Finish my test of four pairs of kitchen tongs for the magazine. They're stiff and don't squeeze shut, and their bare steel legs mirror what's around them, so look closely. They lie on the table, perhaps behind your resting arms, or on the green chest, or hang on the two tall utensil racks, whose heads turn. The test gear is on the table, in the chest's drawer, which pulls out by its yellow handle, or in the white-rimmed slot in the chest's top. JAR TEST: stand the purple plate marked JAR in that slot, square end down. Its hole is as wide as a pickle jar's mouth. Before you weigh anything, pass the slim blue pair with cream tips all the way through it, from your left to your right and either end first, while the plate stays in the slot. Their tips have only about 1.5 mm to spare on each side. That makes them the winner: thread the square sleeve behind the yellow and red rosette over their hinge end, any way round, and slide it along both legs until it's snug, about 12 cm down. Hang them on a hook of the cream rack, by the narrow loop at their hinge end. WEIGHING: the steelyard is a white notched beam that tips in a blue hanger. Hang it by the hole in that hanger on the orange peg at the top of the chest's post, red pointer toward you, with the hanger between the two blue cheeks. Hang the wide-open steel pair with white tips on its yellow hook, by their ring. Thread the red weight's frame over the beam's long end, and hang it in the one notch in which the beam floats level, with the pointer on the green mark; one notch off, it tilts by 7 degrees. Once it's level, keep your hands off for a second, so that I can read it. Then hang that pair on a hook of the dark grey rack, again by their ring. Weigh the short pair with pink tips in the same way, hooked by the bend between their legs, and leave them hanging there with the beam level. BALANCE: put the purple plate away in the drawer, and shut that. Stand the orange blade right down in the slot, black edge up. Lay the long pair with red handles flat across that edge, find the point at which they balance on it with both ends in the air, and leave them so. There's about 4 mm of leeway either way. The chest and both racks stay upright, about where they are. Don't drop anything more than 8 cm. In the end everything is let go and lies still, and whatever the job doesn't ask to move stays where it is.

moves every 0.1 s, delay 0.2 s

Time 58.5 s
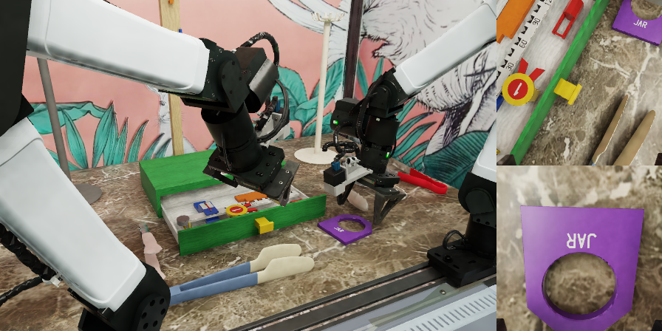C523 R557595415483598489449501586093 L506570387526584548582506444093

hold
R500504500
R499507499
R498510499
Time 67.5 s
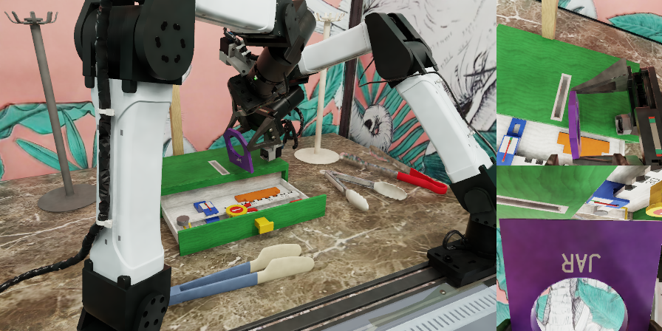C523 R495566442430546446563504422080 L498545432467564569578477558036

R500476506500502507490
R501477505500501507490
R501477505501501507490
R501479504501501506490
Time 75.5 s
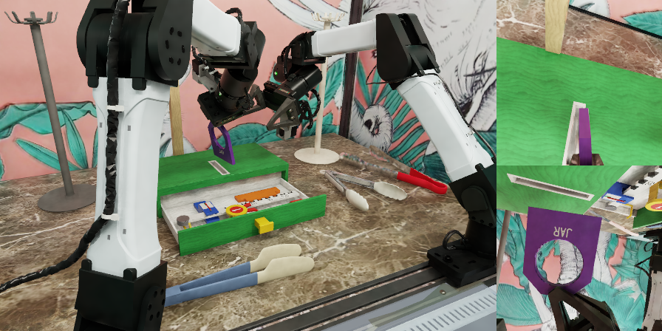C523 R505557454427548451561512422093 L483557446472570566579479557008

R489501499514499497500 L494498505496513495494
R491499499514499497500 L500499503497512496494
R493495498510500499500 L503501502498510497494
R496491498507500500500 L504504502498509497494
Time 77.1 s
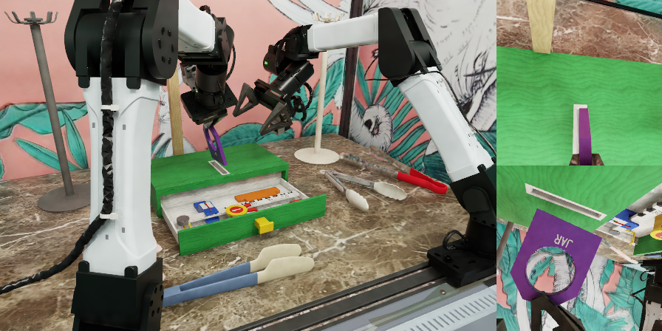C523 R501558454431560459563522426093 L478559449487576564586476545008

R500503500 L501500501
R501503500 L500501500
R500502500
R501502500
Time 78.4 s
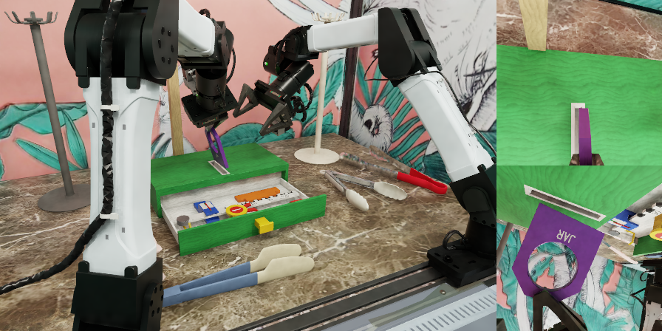C523 R501559454431560459563522426093 L479560449489575565587475543008

L498509502
L497508501
L496508500
L498507502
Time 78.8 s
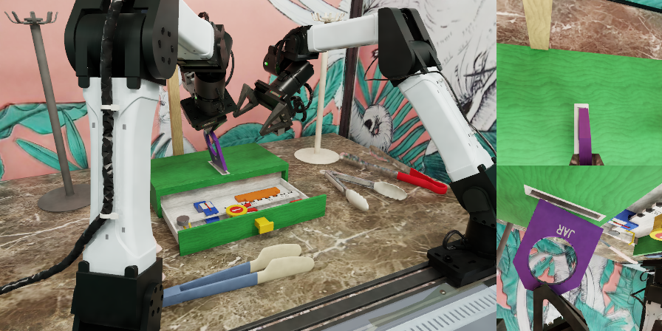C523 R501559453431560459563522426093 L478562449488576564586476544008

L499507503
L499506502
L499506501
L499506501
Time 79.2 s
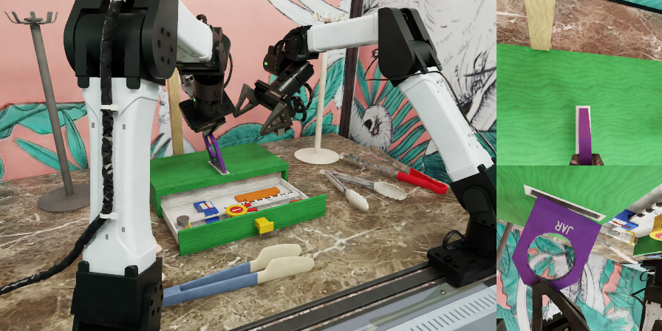C523 R501559453431560459563522426093 L477563450489575565586475544008

L499506500
L499505500
L499504499
L499502499
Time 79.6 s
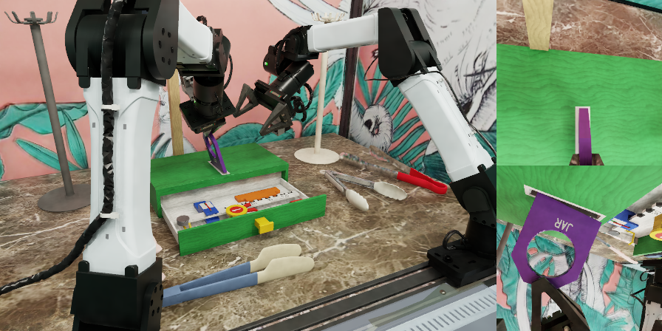C523 R501559453431560459563522426093 L477564450489575565586475544008

L498501499
L499501499
L499501499
L499501499
L499501499
L499501499
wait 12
L499503501499500501494
L500505503498500502494
L501505504498500504494
L501506504497500505494
L502507504498500506494
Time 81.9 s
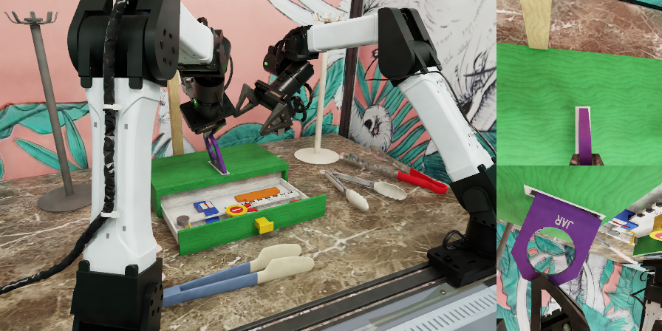C523 R501559453431560459563522426093 L478564451489576564587476544008

L502507505498500506494
L502507505498500506494
L502508505497500506494
L502508505497499506494
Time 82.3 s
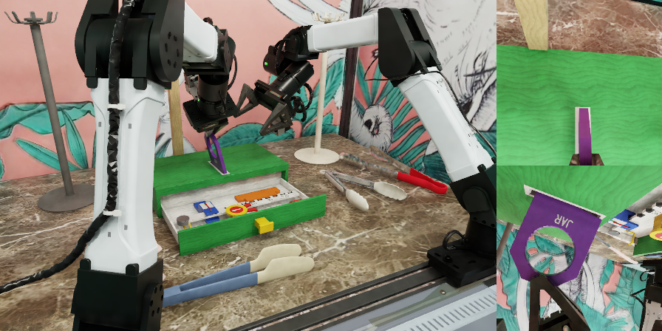C523 R501559453431560459563522426093 L478564451486577562588480544008

L502508505498499506494
L502508505498500506494
L502508504498500506494
L502508504498500506494
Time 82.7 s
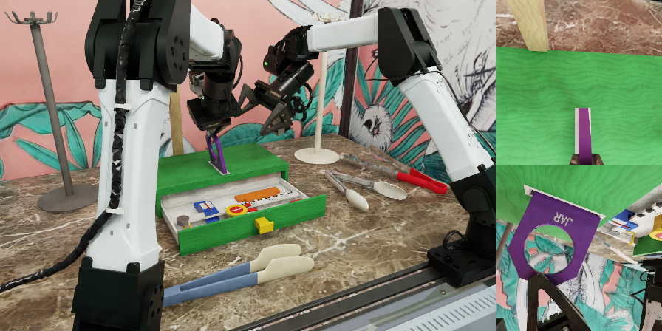C523 R501559453431560459563522426093 L479564452483578560588485545008

L502507503498500505494
L502507503498500505494
L502506502498500504494
L502505502498500504494
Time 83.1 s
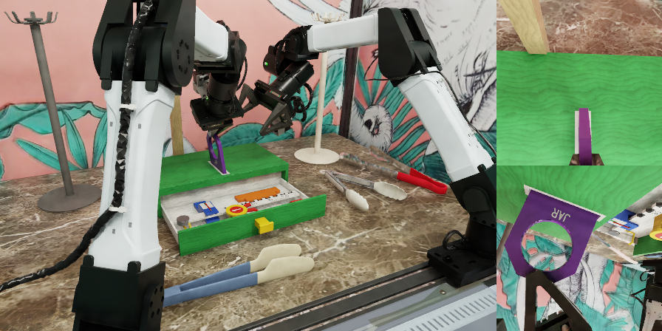C523 R501559453431560459563522426093 L480565453479578559589490545008

L502504503498500504494
L502504503498500505494
L502504504498500505494
L501504504499500504494
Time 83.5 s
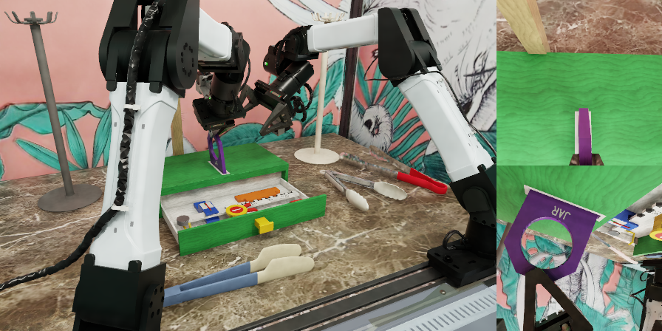C523 R501559453431560459563522426093 L480565454477579557589493545008

L501504503499500503494
L500504503
L500504503
L500504502
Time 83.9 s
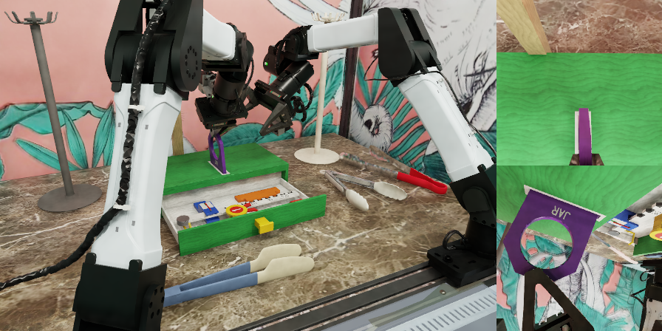C523 R501559453431560459563522426093 L481565454475579556589496545008

L500504502
L500504502
L500504502
L499504502
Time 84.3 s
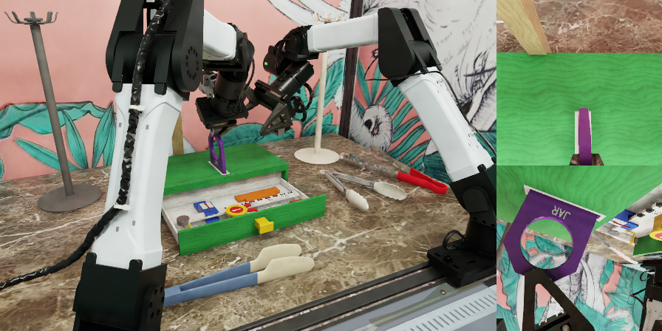C523 R501559453431560459563522426093 L481565454474579556589497545008

L499502501500500500528
L499500499499500499528
L504489491500500499520
L511472484501501497500
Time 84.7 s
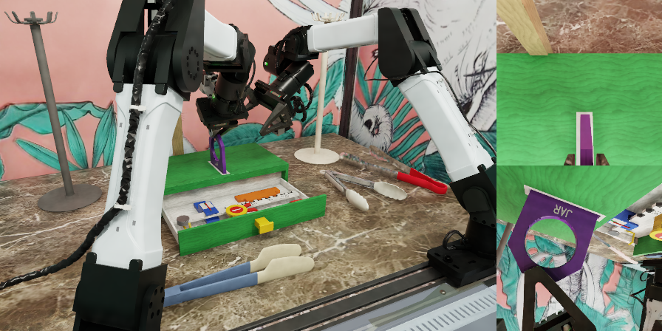C523 R501559453431560459563522426093 L480567454472579555589499546024

L516458479503501496500
L519446475505501495500
L518445482508501494500
L514451489509501493500
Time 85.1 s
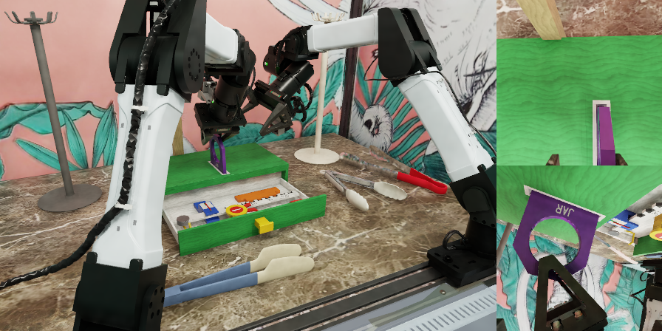C523 R501559453431560459564522426093 L479568450469582549589506546034

L509464495508500494500
L508473497507500494500
L509475498507500494500
L509474499507501494500
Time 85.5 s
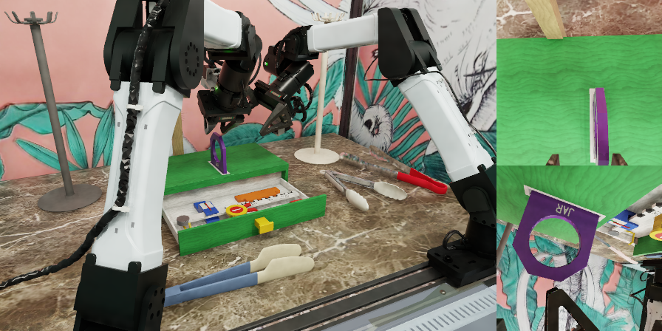C523 R501559453431560459564522426093 L481561447469581550589505546034

L509476499507501494500
L508481500505501495500
L507489501503501496500
L505499502
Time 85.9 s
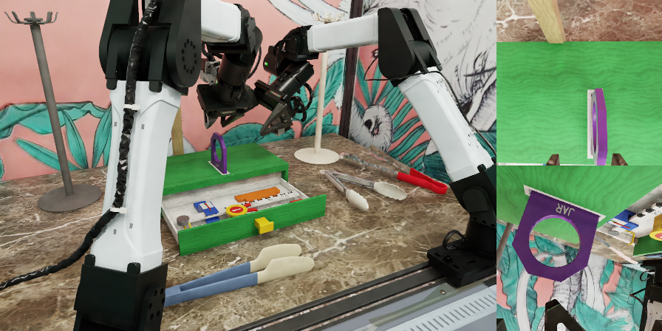C523 R501559453431560459564522426093 L482557446471579553588501547034

L503504501
L501505501
L500504501
L500504501
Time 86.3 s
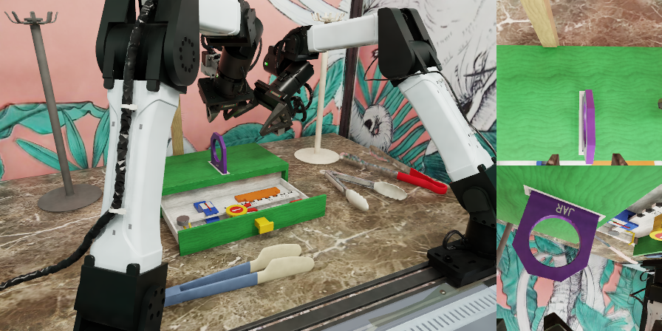C523 R501559453431560459564522426093 L483554446474579555589497546034

L500504501
L500504501
L499504501
L500504501
L500504501
L500503501
L499503501
L499503501
L500503501
L500503501
L500502500
hold
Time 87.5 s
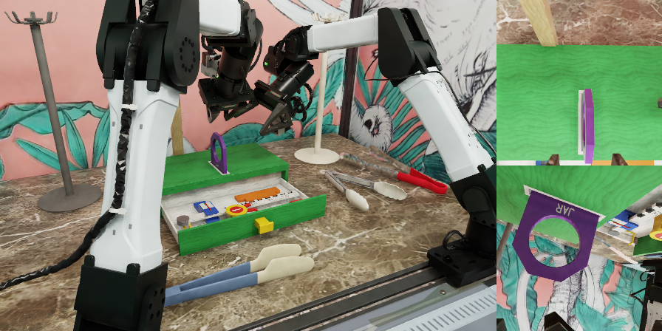C523 R501559453431560459564522426093 L484555446474579555589497546034

hold
hold
L497504488498495496513
L494509475496490491513
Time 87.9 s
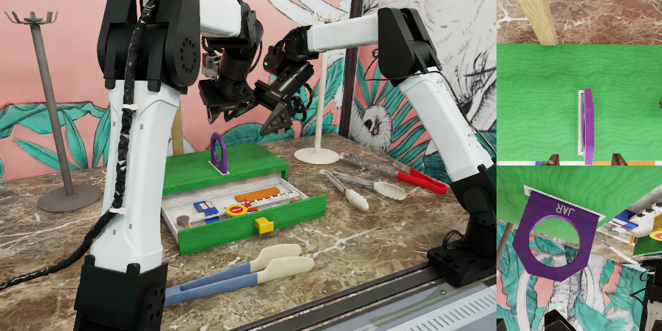C523 R501559453431560459564522426093 L484555446474579555589498546034

L491514464495486488508
L490510456495483485500
L489502453496481483500
L489501452496479482500
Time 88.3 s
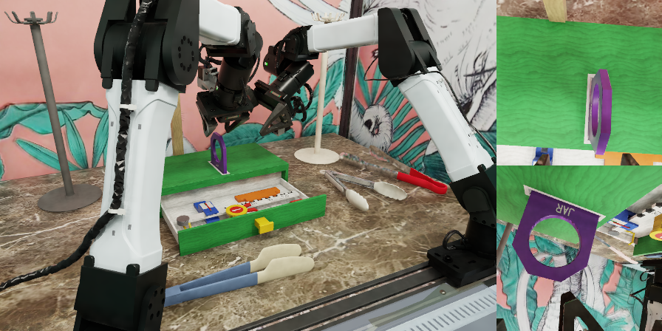C523 R501559453431560459564522426093 L483561441474584548585496553047

L488505450495478481500
L488510448493477481500
L489511447492477481500
L490510447492477481500
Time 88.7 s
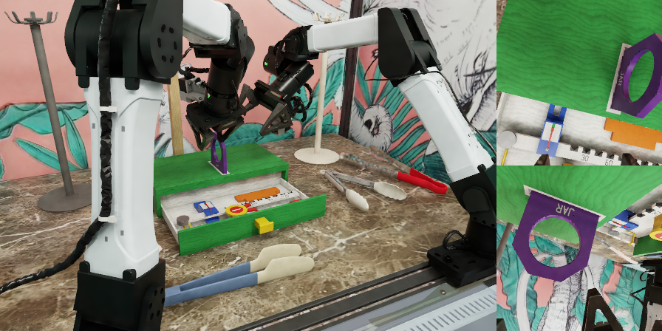C523 R501559453431560459564522426093 L481564428479589541572486568047

L491510447492478482500
L491510446492478482500
L495505460494484486500
L495506460494483486500
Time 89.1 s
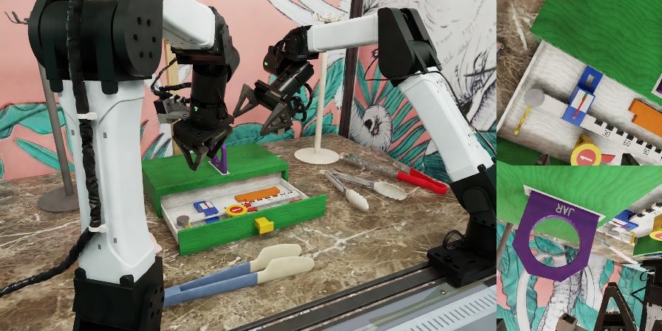C523 R501559453431560459564522426093 L478568414486594531552480583047

L495508458493482485500
L495507463494486488500
L495506461494485487500
L496507458493483486500
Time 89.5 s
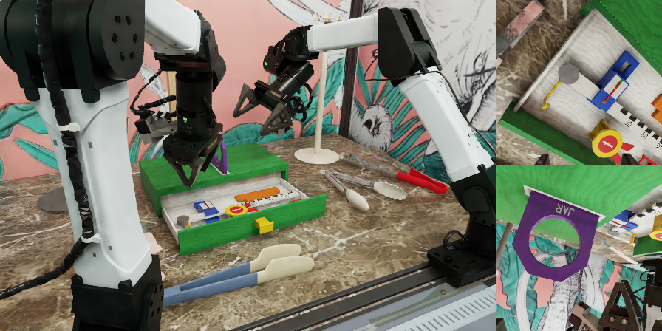C523 R501559453431560459564522426093 L476571403493597525535479591047

L496506464493486488500
L497506461493485487500
L497508457493484486500
L497508461493487489500
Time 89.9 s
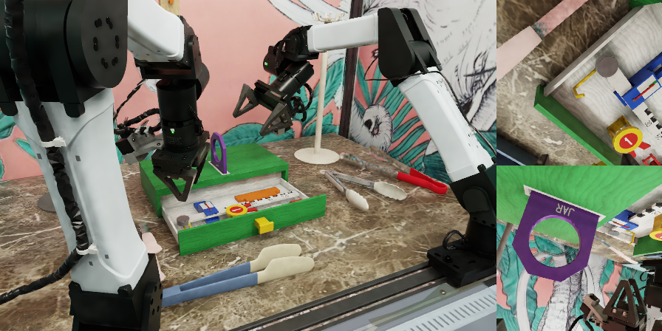C523 R501559453431560459564522426093 L474573395500598521520479596047

L498507460493485487500
L499508457492484486500
L499508462492487488500
L500508460492486487500
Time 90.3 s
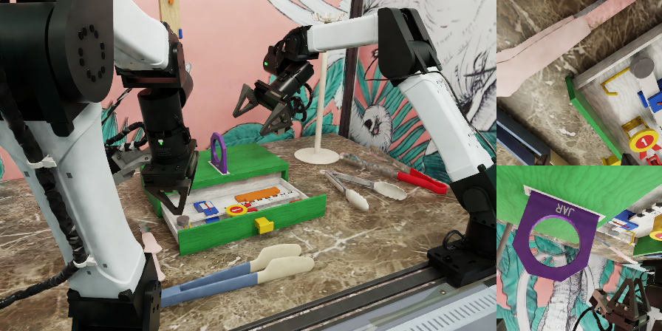C523 R501559453431560459564522426093 L473576385508598518504482598047

L501510458492485486500
L501510461492487488500
L503508462492487488500
L504508466492488488500
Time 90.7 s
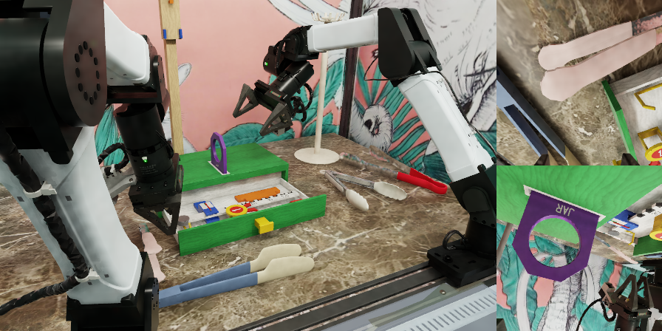C523 R501559453431560459564522426093 L470579376515598516487486598047

L503511463491487488500
L505508469493491490500
L506507473494492490500
L506507476494493491500
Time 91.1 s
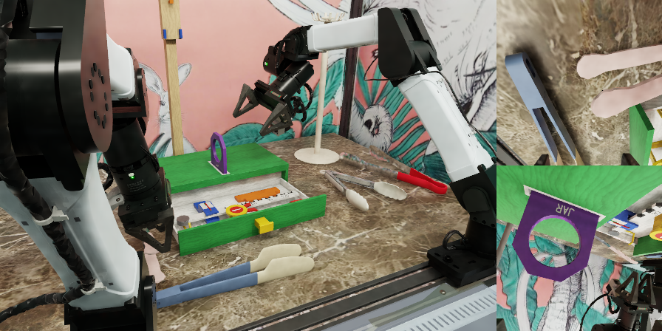C523 R501559453431560459564522426093 L469582369521597515474491596047

L505508476493493491500
L507507478494494492500
L507505479494495493500
L507505479495495493500
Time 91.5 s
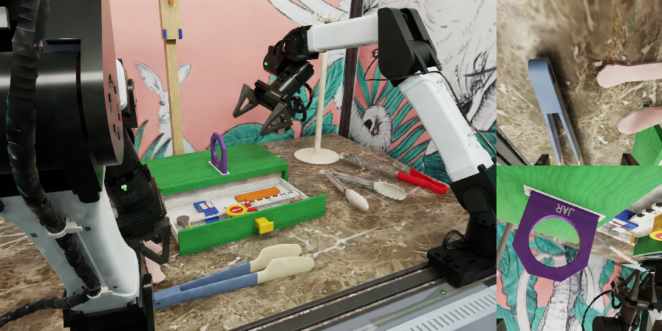C523 R501559453431560459564522426093 L469584365526596514467495594047

L506505480495495493500
L506505480494495493500
L507503483495497494500
L508501484495498494500
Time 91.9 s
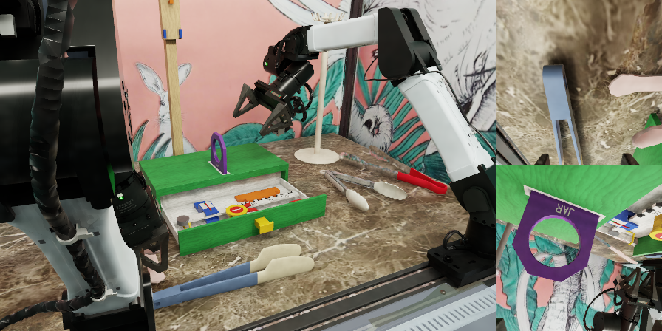C523 R501559453431560459564522426093 L468586363528595515462497592047

L509501485496499495500
L508500486496499495500
L508500486496500495500
L508501486496500495500
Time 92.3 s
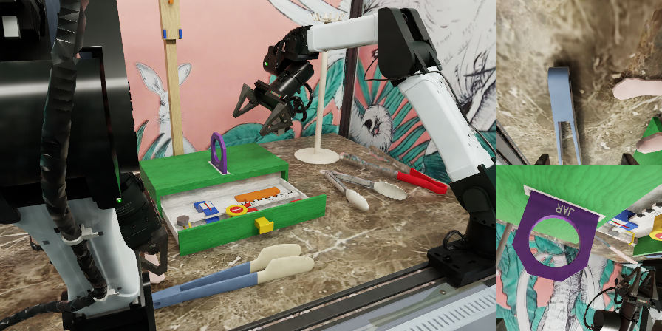C523 R501559453431560459564522426093 L468586362529595515460498592047

L507501487496500496500
L505500491497500498500
L503499495
L501500498
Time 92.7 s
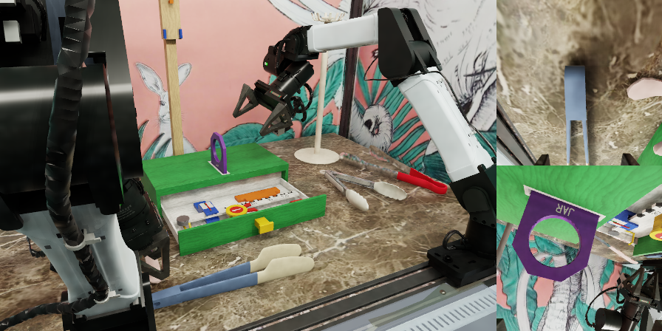C523 R501559453431560459564522426093 L470587360532594513460501592047

hold
hold
hold
L501505501
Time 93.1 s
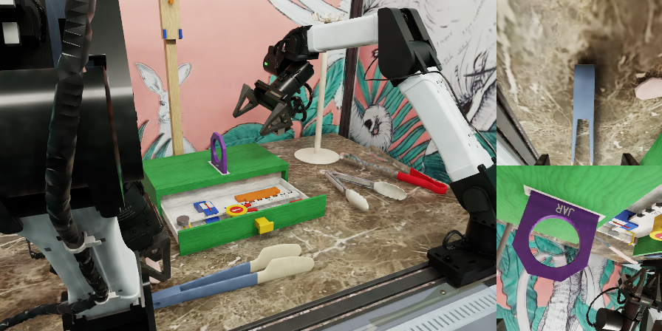C523 R501559453431560459564522426093 L470586359532594511460503591047

L502510502
L503513503
L503514506
L503514509
L503514510502499500500
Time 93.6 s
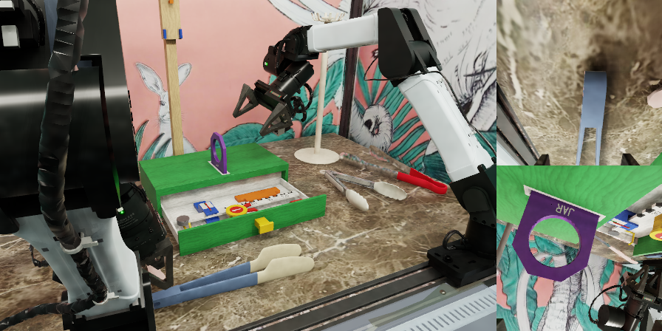C523 R501559453431560459564522426093 L472589357533594509460505592047

L503515511
L503515511503499500500
L502510510504499500500
L502509511504499501500
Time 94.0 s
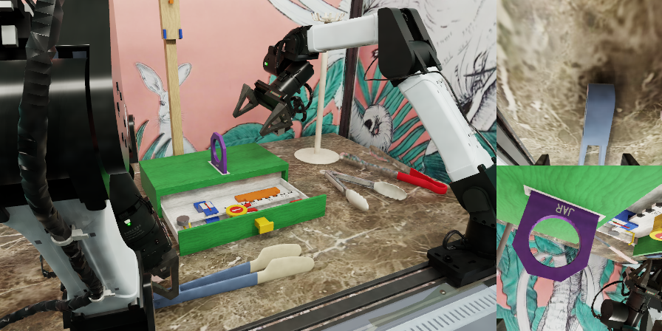C523 R501559453431560459564522426093 L473594357533594508460506592047

L502509511503499501500
L503510509
L501508508
L501507509503499501500
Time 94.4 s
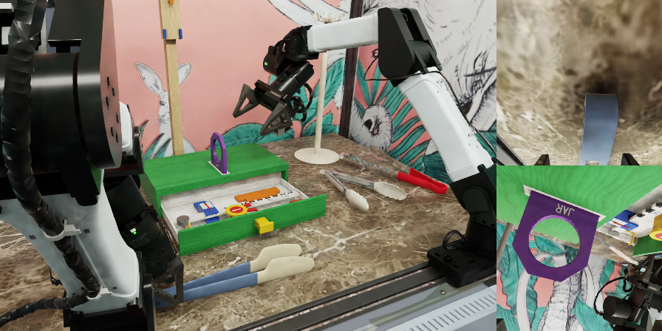C523 R501559453431560459564522426093 L474597358534594509461505592047

L501508509503499501500
L501509508
L501508507
L500505507
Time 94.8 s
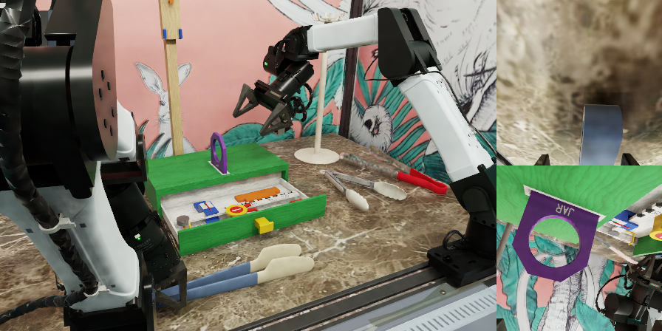C523 R501559453431560459564522426093 L475600359534594509460505592047

L499502507
L499501506
L499501506
L499501505501500501460
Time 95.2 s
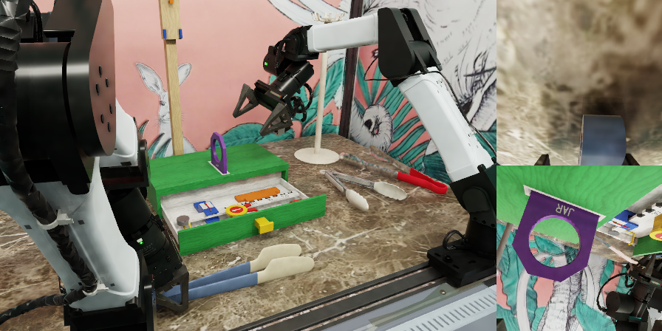C523 R501559453431560459564522426093 L476601359533594510460504592047

L499501504501500500460
L499500503501500500473
L499500502501500501483
L499500502501500501483
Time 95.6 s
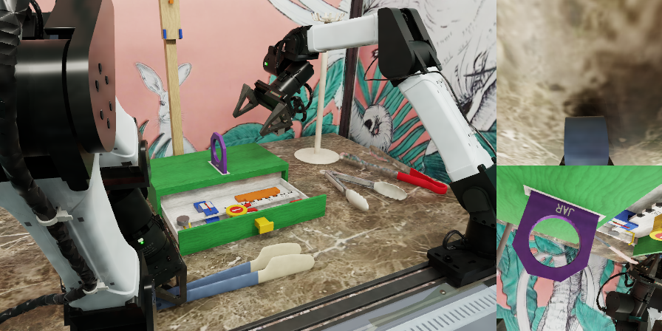C523 R501559453431560459564522426093 L476601360534594511460504592019

L499500502501500501483
L499500502
L499500502
hold
hold
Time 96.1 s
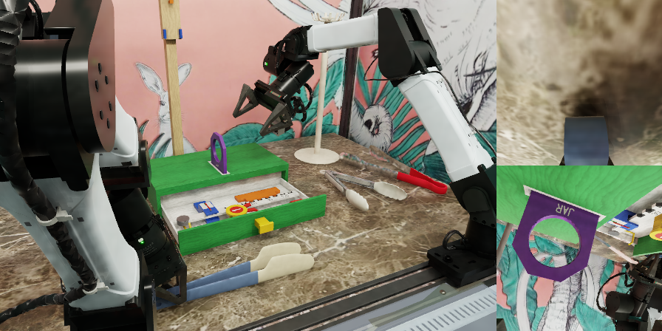C523 R501559453431560459564522426093 L476601360533594511460503592019

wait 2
L500493500
L500486499
L501479499
L501474499
L500468503502500499490
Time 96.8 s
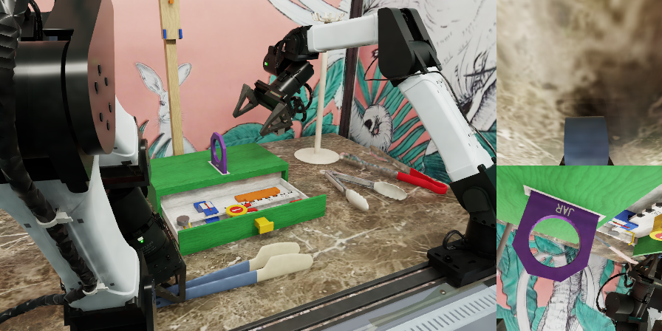C523 R501559453431560459564522426093 L475600361532594512460502592019

L498465506503499499490
L492462516508499501490
L486461524512499503490
L479468530514499505490
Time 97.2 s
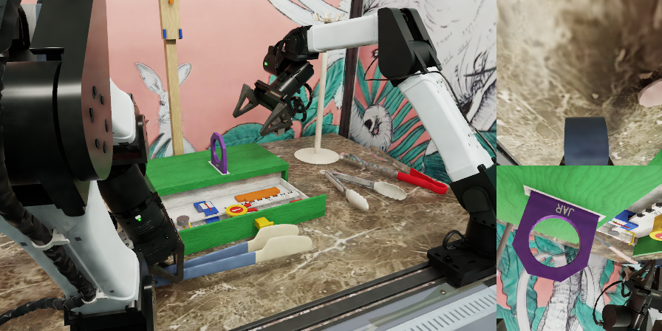C523 R501559453431560459564522426093 L474592364531594516460497591019

L475474533516499506490
L476481532515500506490
L474485536517500507490
L471486542519501508490
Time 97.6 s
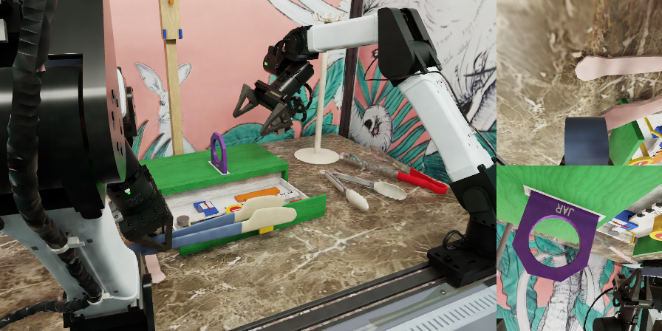C523 R501559453431560459564522426093 L468584371526593528457485589019

L471486541519501508490
L469485543520501508490
L467484545522501509490
L473484539519501507490
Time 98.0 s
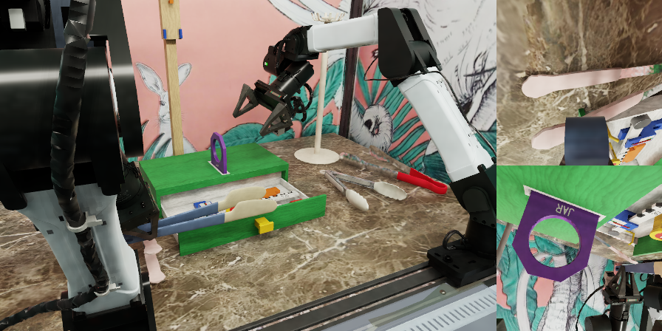C523 R501559453431560459564522426093 L461584379520590538456473586019

L473483540520502507490
L472483540521502507490
L467482544523501509490
L464480546524502510490
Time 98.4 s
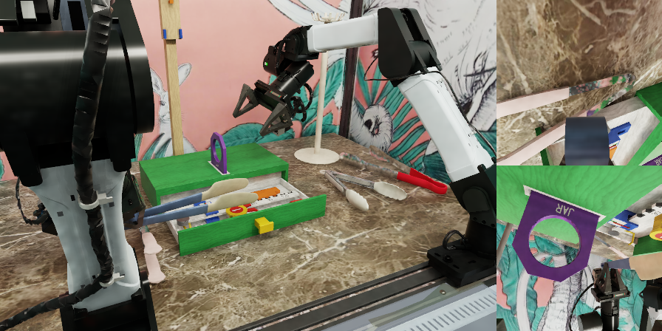C523 R501559453431560459564522426093 L452584388513586550457460581019

L467480542523502509490
L467479542523503510490
L466476544524503511490
L475478535520503509490
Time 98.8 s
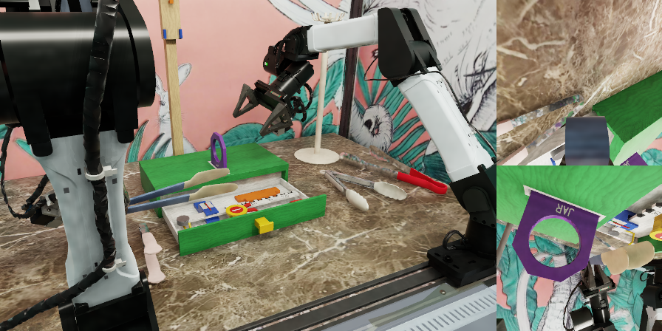C523 R501559453431560459564522426093 L442583398506578562458446573019

L475476535520503509490
L473472536521503510490
L473474536520503510490
L474473534519503511490
